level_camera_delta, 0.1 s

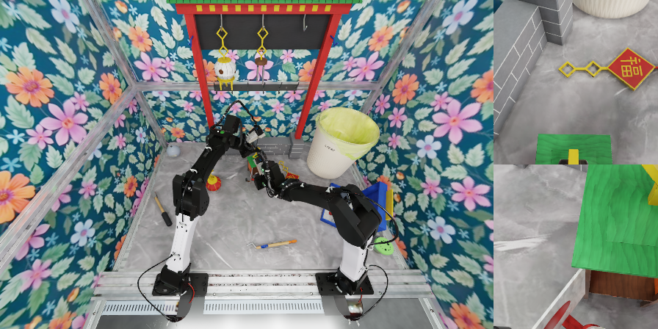R 56 708 489, -38 61 69, 88 1 47, 15. L 48 598 565, 74 61 27, 34 1 -94, 5. Camera 799, 0 78 62, 100 0 0

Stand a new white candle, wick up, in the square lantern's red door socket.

R501524498496499497496 L498502499498499502495
